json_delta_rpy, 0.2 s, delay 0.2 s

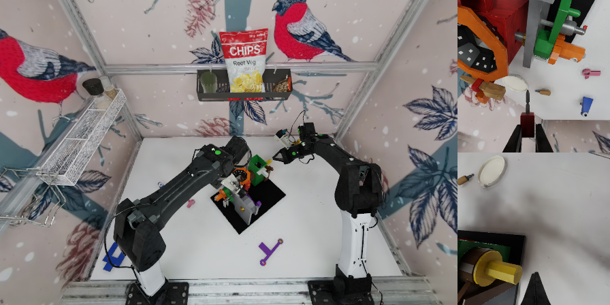R 516 -161 90, 27 66 -71, 67 -65 -36, 0. L 356 102 191, 47 14 -87, -70 67 -27, 13. Camera -51 62 798, 65 0 -76, -1 -100 -1

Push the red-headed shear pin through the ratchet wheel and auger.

{"left": {"position": {"x": -1.7, "y": 5.2, "z": -14.6}, "rotation": {"roll": 3.5, "pitch": 1.9, "yaw": -0.8}, "grip": 0.00}}
